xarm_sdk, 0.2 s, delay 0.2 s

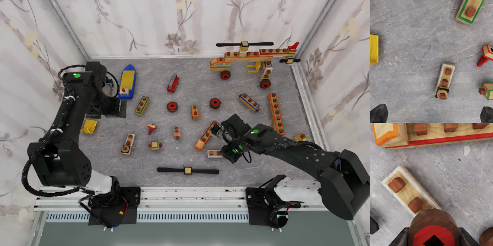R 176 -146 52, 16 20 -97, 77 -64 0, 51. L 280 313 169, 11 1 -99, 2 -100 -1, 96. Camera -127 9 879, 47 2 -88, 1 -100 -2
right.set_servo_cartesian([175.7, -146.1, 52.4, -179.8, -14.8, 50.1])
right.set_gripper_position(450)
left.set_servo_cartesian([279.6, 313.1, 169.4, -179.6, -6.5, 1.2])
left.set_gripper_position(845)

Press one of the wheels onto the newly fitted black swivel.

right.set_servo_cartesian([175.9, -145.9, 48.4, -179.7, -14.7, 50.1])
right.set_gripper_position(141)
left.set_servo_cartesian([299.8, 297.4, 162.6, -180.1, -7.3, -3.4])
left.set_gripper_position(687)
